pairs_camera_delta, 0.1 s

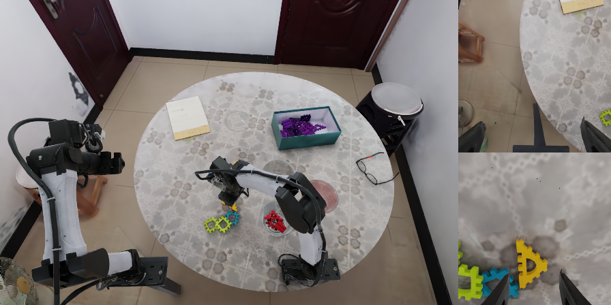R 4 188 1001, -9 50 86, 55 -70 46, 47. L -387 40 777, 2 10 99, 100 -6 -1, 92. Camera 980, -2 -56 -83

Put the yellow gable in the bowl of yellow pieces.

R: position x=+10 y=+20 z=+13 rotation rx=-0.9 ry=+1.3 rz=-0.8 grip=-1 | L: position x=+0 y=+0 z=+0 rotation rx=+0.1 ry=+0.0 rz=+0.0
